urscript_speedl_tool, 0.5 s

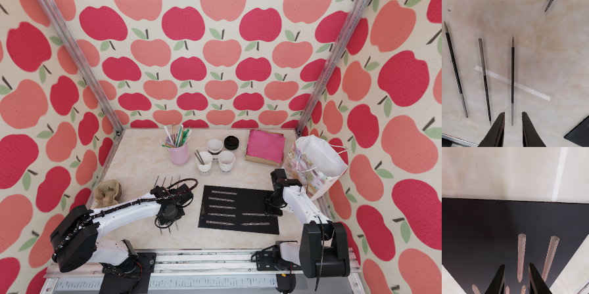R 219 845 308, -17 98 0, -4 0 -100, 24. L -197 848 276, -5 99 10, 89 1 45, 18. Camera 890, 1 78 63, 100 -1 0

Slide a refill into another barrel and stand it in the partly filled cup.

speedl(in_tool([-0.001, 0.000, 0.000, 0.00, 0.00, 0.00]), a=5) # right
rq_move(189) # right
speedl(in_tool([0.000, 0.000, 0.000, 0.00, 0.00, 0.00]), a=5) # left
rq_move(203) # left
